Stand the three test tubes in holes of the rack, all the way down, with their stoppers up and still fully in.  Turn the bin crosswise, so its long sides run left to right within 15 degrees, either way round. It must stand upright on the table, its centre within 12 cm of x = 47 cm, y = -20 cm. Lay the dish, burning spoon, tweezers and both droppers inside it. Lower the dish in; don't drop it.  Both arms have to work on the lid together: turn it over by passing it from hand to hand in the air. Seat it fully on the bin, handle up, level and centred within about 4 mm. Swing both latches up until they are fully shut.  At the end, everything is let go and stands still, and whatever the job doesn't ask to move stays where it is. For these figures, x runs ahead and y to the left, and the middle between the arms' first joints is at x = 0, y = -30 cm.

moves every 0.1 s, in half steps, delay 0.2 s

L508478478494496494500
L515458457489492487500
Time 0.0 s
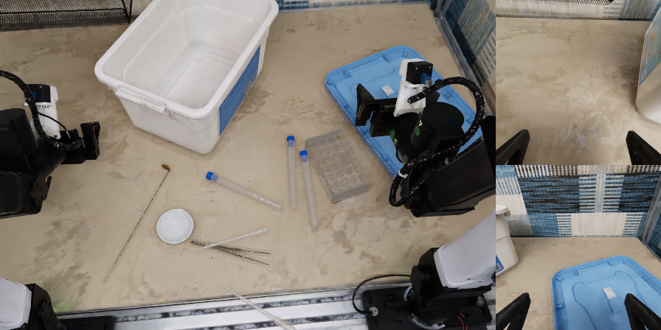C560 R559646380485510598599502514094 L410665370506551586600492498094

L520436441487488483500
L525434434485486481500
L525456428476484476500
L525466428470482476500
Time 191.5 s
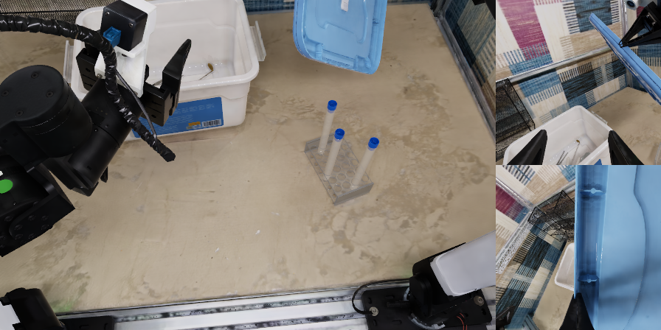C560 R513572377429533563566561543000 L472584346539497592589526463060

R493352487551502538500
R485356487555502544500
R479360484557500550500
R471370484556496556500
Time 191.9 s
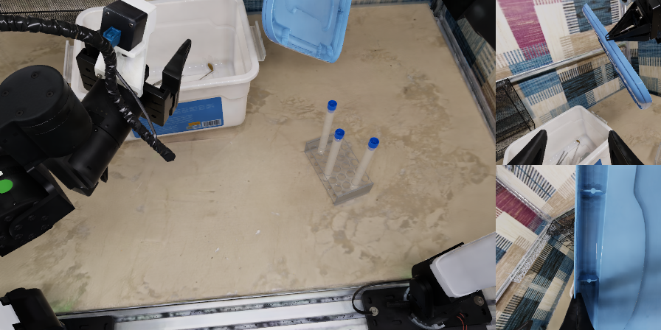C560 R506566378425518564557567547000 L472584346539497592589526463060

R471372480558494560500
R481376479558494560500
R490380477558494556500
R498382478555494550500
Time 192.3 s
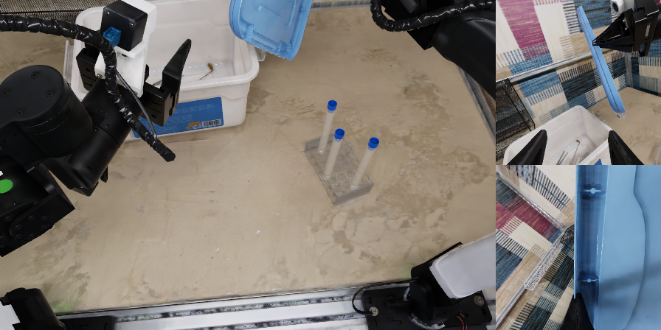C560 R498568379422502562544573553000 L472584346539497592589526463060

R504388478551496544500
R506394474547496537500
R508400469546496533500
R508410469542496531500
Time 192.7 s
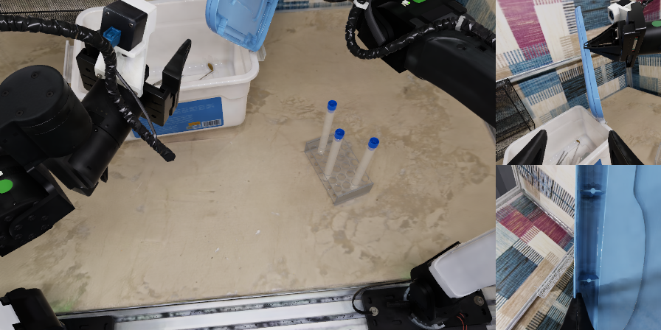C560 R495568381421485560531574559000 L472584346539497592589526463060

R508416469540496529500
R508418470538496527500
R510418469538496525500
R514414469538498523500
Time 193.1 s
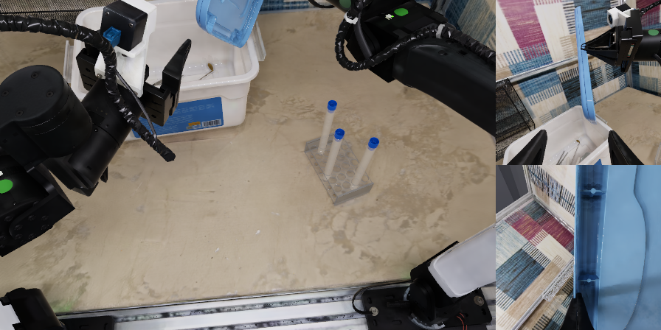C560 R493568381421478558525574562000 L472584346539497592589526463060

R516410467537500521500
R516410467535500518500
R518412467535500517500
R518414469533502516500
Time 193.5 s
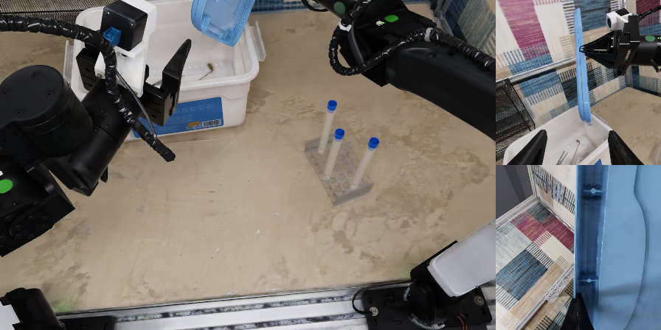C560 R492569381421474556521574564000 L472584346539497592589526463060

R518416469533502514500
R518422471531502514500
R518428473527502512500
R516436475523502510500
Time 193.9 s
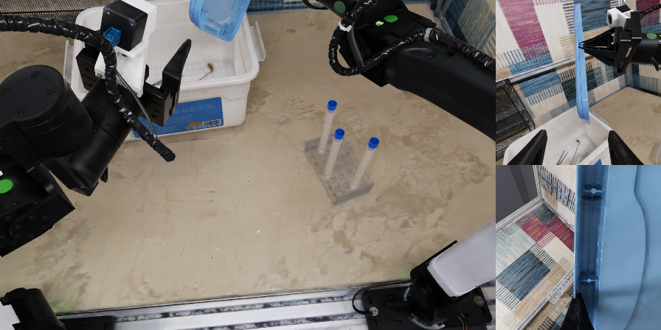C560 R492566380422470555519572566000 L472584346539497592589526463060

R514446479520502507500
R511454483516500507500
R509466487510500505500
R505484492
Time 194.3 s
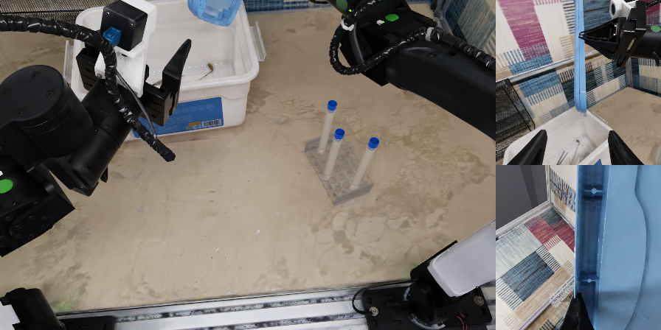C560 R493561379423464553517567572000 L472584346539497592589526463060

hold
R498512506
R495516508
R495516508
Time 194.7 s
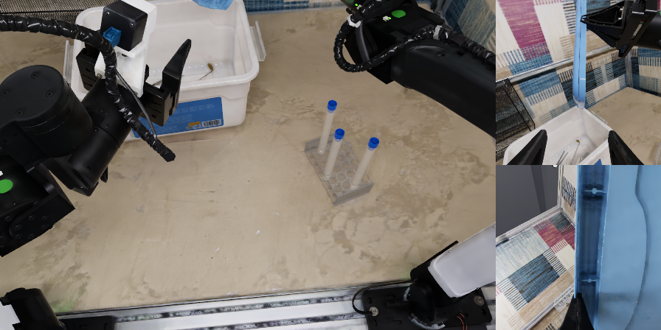C560 R494556376424459551516564576000 L472584346539497592589526463060

R495514508
R495514508
R497514508
R498512506
R498510506
R498508506
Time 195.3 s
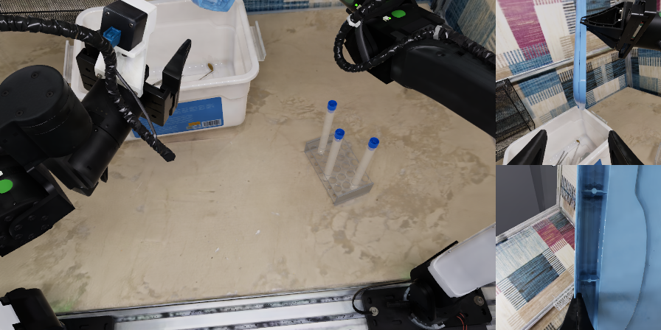C560 R494557376424459551516564575000 L472584346539497592589526463060

R498506504
R500506504
R500504504
R500504504 L512500527500502498484
R500504504 L524498554498504498484
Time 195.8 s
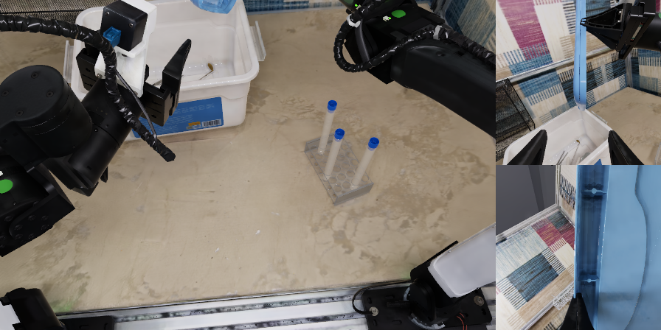C560 R494557377424460551516565575000 L472584346539497592589526463060

R500504504 L526494558500506496492
R498504502 L530482558502508494500
R498504502 L529470550505508490500
R498504502 L528464552507506488500
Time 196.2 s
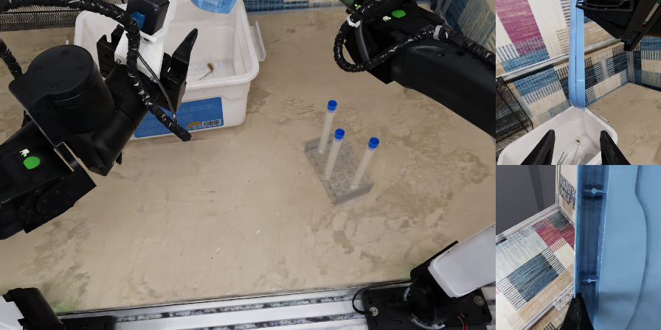C560 R494557377424460551516565575000 L475588355539502592588528462044

L520470533505504490500
L514476527505504492500
L512474523505504492500
L510474527505502492500
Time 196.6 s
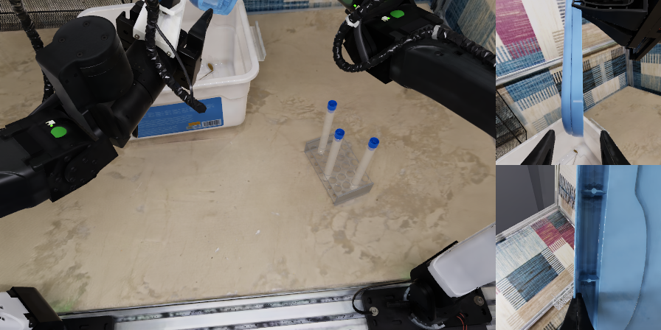C560 R494558377424461551516565574000 L480587362541501591588527460044

L510480525505502492500
L509482521504500494500
L507480519504500494500
L505478518504500494500
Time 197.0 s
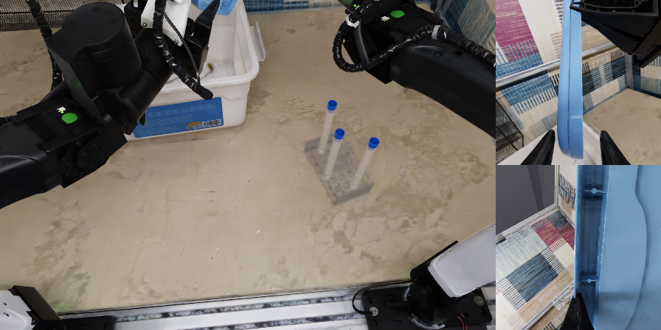C560 R494558377424461551516565574000 L482586366542500591588526460044

L505478518504500494500
L505480518504500494500
L503482512502500494500
L499484508502500494500
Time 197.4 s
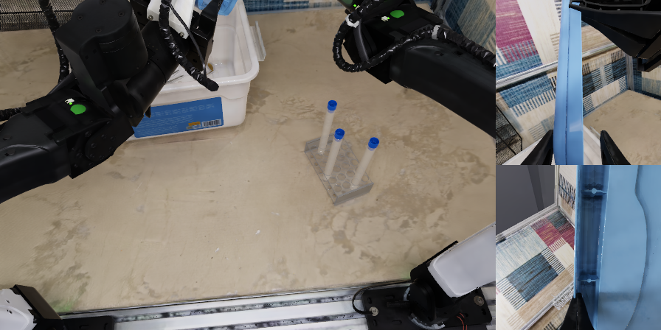C560 R494558377424461551516565574000 L483585369542500591588526460044

L496482504502500494500
L496484504502500494500
L498484502502500494500
L498484502
L498486502
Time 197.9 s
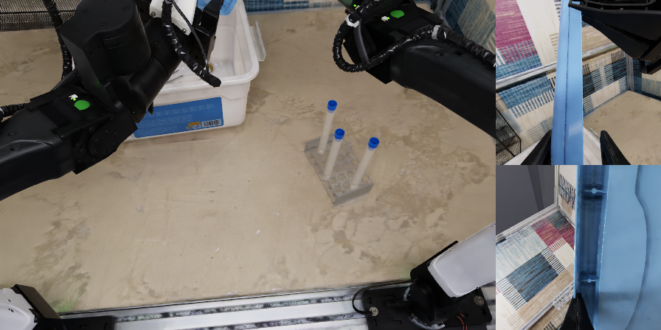C560 R494558377424461551516565574000 L483585370542500591588525460044

L498490502
L498496502
hold
hold
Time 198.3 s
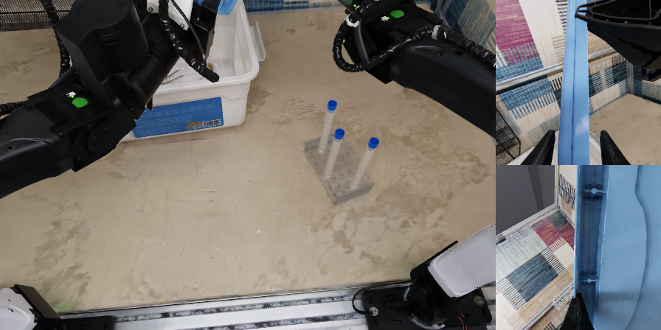C560 R494558377424461551516565574000 L483583370542498591589524460044

hold
hold
L502502500500500502460
L500502500500500502460
L500502500500500502478
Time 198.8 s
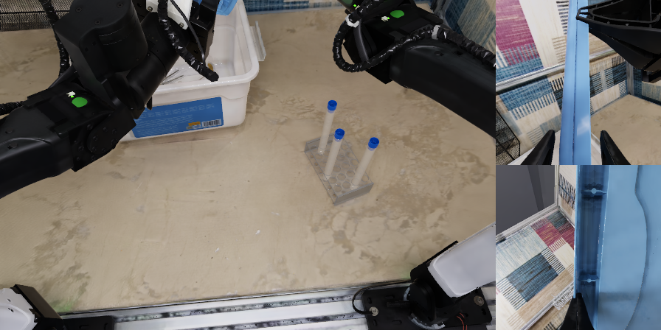C560 R494558377424461551516565574000 L483583370542498591589524460033

L502502498500500500486
L502502498500502500486
L502502498500502500486
L502502498
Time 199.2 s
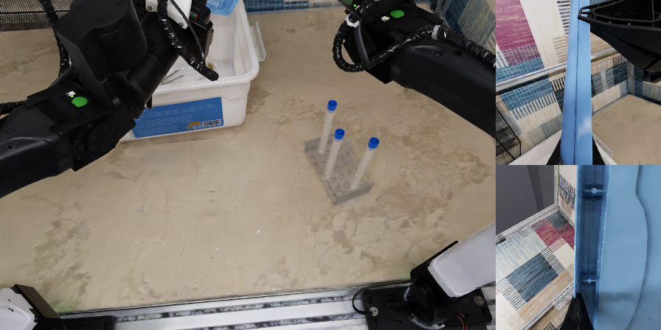C560 R494558377424461551516565574000 L483583371541497591589524461015

L504502498
L504502498
L502502498
L502502498
L502502498
L504502498
L502502498
L502502498
L502502498
L502502498
L502502498
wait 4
R500500500500500500526
R500500500500500500526
R525510488500500500517
R552524480 L502496496
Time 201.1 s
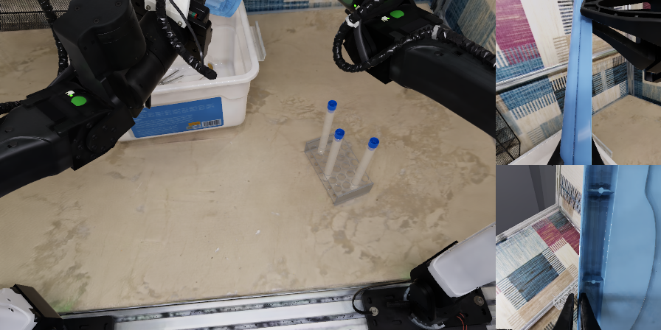C560 R494557377424460551516565575008 L482583371541497591589523460014

R571532467494500498500 L502496498
R576534467498500496500 L496488500504494498490
R570542473500496494500 L490482503506492498490
R559556482499494492500 L488480505506492496490
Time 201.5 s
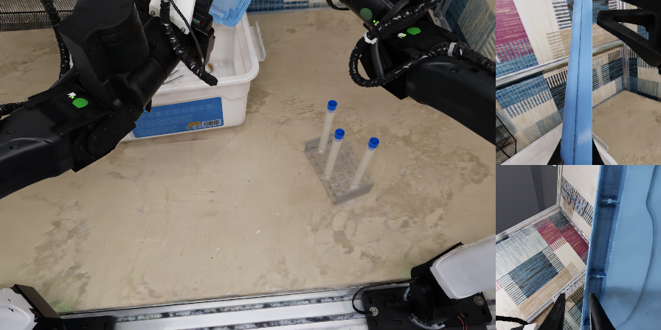C560 R502560373424459551517563576025 L484586370544501590587524457014

R536576507497492486500 L472488506512492505490
R517586521501490482500 L459494507517494513490
R506592530504488478500 L450500504521498522490
R498576530499490482500 L458492499517500517490
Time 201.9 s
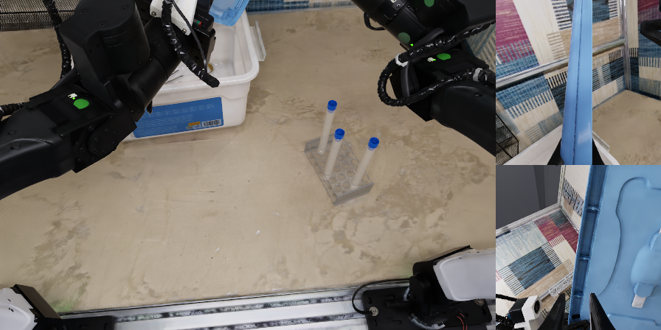C560 R512566371423459549520558579025 L483586370543500590587527458014

R496582534499492480500 L463478489521502516490
R498580534506492478500 L465466483525506516490
R501596544508494476500 L457472483529508522490
R499584538499496480500 L465472487523506516490
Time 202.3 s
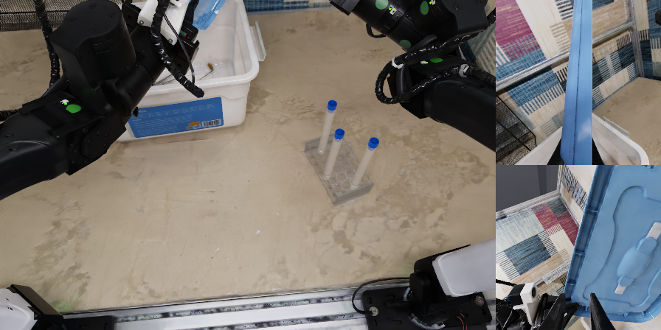C560 R513575374418463544521552583025 L477592373541503591584539461014

R497586536501496480500 L465474489525506516490
R500584534505494480500 L467478488525508520490
R503598546506496476500 L461482485526508524490
R503582540499496482500 L469474488523506516490
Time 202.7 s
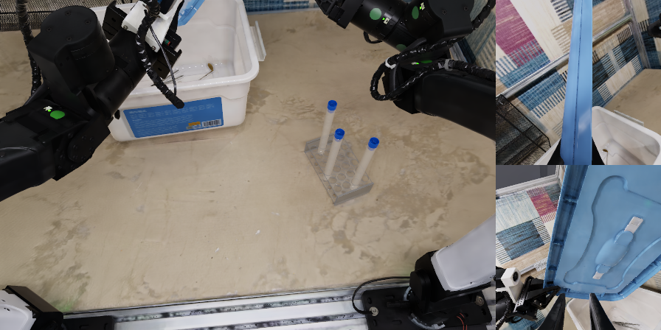C560 R513585379414468540524544587025 L471594373542501591578551463014

R501576538501496482500 L471472486525506516490
R501572538507496480500 L471474486527508518490
R505586548510496477500 L459480485528508524490
R503568540503498482500 L469476486523506516490
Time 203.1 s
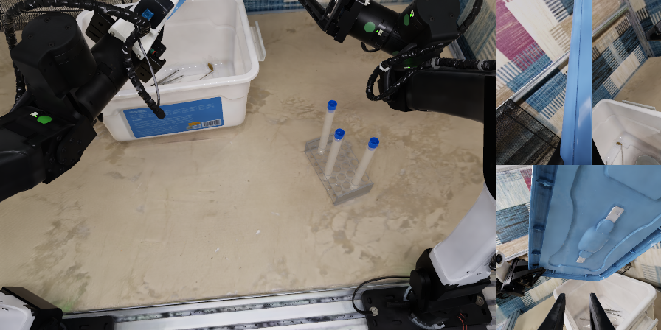C560 R514597384410475536526537589025 L466596373543501590570562465014

R503570540503496482500 L471476486525508518490
R503572542505496480500 L471476484527508520490
R506588553506496476500 L465482483528510524490
R505576542499498482500 L471478486523506518490
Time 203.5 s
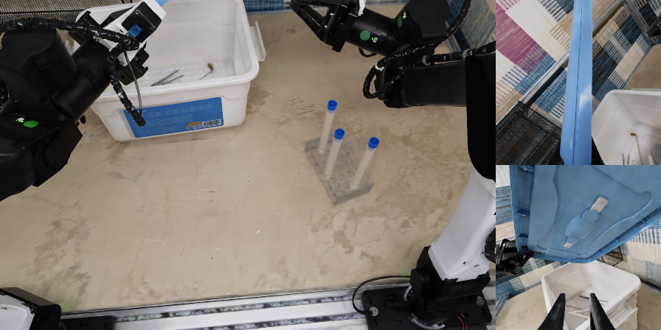C560 R514606389408480533527528592025 L460598373544500590562572469014

R505582540497496482500 L475478486525508520490
R503586544499496480500 L473480484525508522490
R506600555500496478500 L465488485526508526490
R507588543493498481500 L473486486521506520490
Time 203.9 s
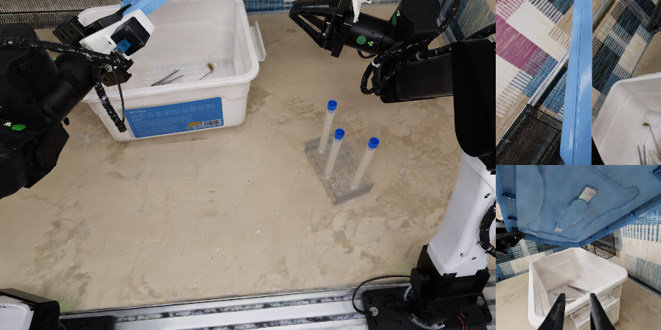C560 R515615394406486530527516595025 L454600374546499589553581474014

R507592541491498481500 L475486486523508522490
R505594542495496480500 L473488486524510524490
R506602551496496478500 L465494487526508526490
R508616551494496475500 L459502489526506530490
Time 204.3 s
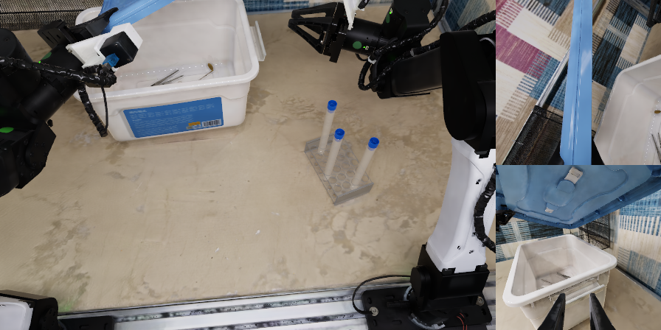C560 R515624399404492528527507596025 L449601374547498588542588479014

R511622547494496475500 L461508491524508534490
R509614541494496477500 L466510494522508532490
R508588527487498483500 L460524495522508536490
R505564510483498489500 L454536497523510540490
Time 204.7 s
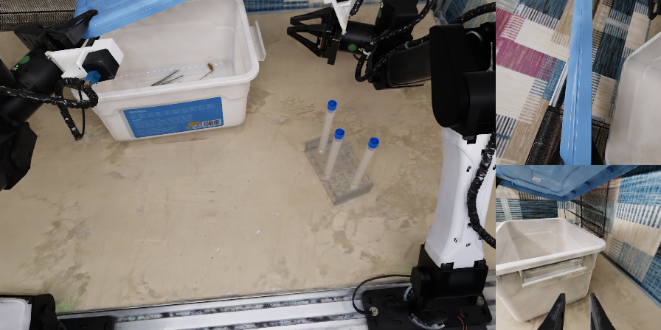C560 R516636407404500526526495596025 L441602373549495587528595490014

R504544502480498495500 L460554497520508535490
R504536502480498497500 L474558496514508527490
R504532502480500499500 L491554491511508519490
R504532500478500498500 L499530492509508511490
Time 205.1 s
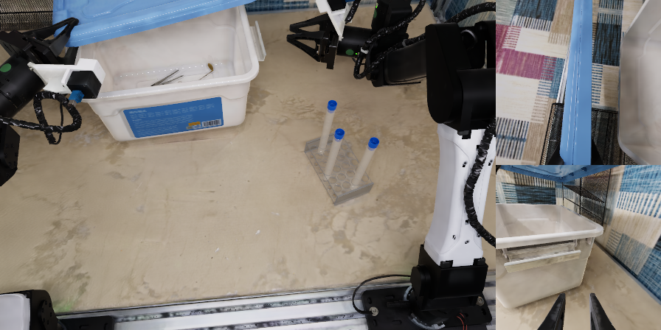C560 R516641409404504526526492596025 L433606374550495586513599499014

R504532500478500498500 L499522492508506507490
R504528500482500499500 L496520496
R502520498486500499500 L496528498
R500510498492498499500 L496532498
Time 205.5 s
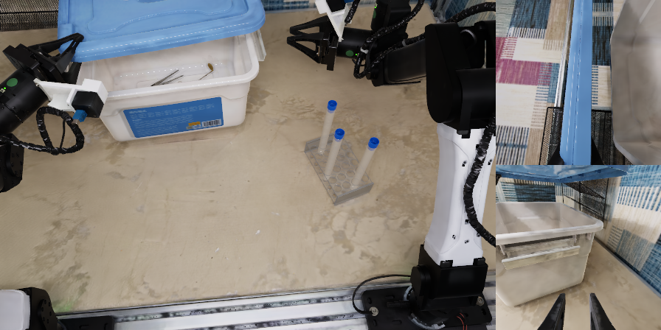C560 R516643410404506526526496597025 L432614373554494584504600504014

L494532500494500498490
L494528498494500498490
L494528500494500498490
L494530500494500496490
